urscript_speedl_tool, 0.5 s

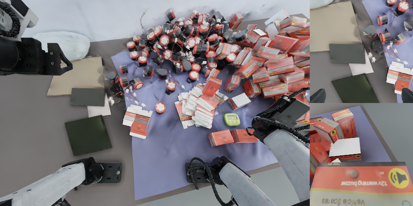R 489 457 78, 84 54 -6, -10 4 -99, 80. L -277 244 220, 0 87 50, 100 0 0, 94. Camera 561, 0 91 41, 100 0 0

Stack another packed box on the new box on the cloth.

speedl(in_tool([-0.048, 0.028, -0.111, 0.13, -0.57, -0.35]), a=5) # right
rq_move(53) # right
speedl(in_tool([0.000, 0.000, 0.000, 0.00, 0.00, 0.00]), a=5) # left
rq_move(0) # left
